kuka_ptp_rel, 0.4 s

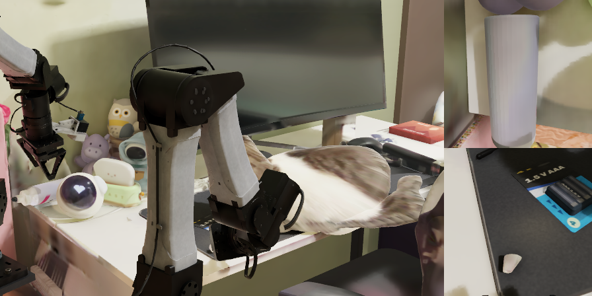R joints 0 94 25 20 -50 -42, 304 -99 45, 43 76 -49, 88 -48 1, 37. L joints 29 87 59 -48 -5 39, 263 394 89, 16 19 -97, -15 -97 -21, 64. Camera -550 -797 578, 73 61 -30, 64 -77 0

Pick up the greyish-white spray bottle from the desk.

R: PTP_REL {A1 0.08, A2 -0.03, A3 0.24, A4 -0.69, A5 0.08, A6 -0.12}
R: GRIP(36.0)
L: PTP_REL {A1 0.00, A2 0.00, A3 0.13, A4 -0.17, A5 0.00, A6 0.00}
L: GRIP(63.2)
